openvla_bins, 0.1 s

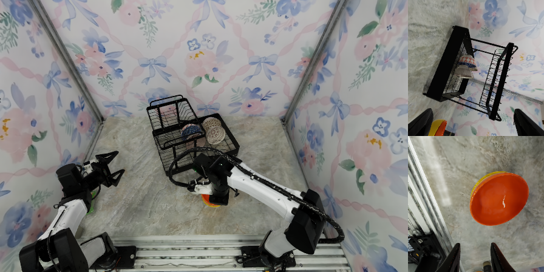R 57 237 759, 2 59 81, 15 -80 58, 36. L -360 112 822, 50 -48 72, -4 -84 -54, 93. Camera 895, 2 -64 -77

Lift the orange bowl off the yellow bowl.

126 132 129 126 131 128 98 130 130 128 127 131 130 255
